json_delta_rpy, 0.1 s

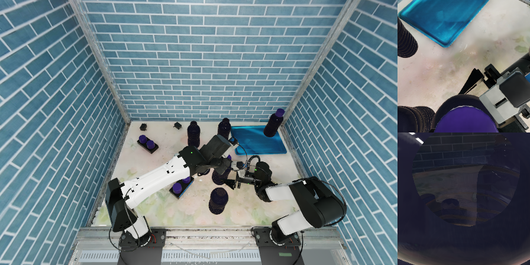R 255 -71 131, 27 96 -13, 96 -27 0, 74. L 254 -58 263, 45 -54 -71, -78 -63 -1, 45. Camera -115 70 882, 65 -2 -76, -1 -100 2

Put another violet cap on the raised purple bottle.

{"right": {"grip": 0.37}, "left": {"grip": 0.00}}
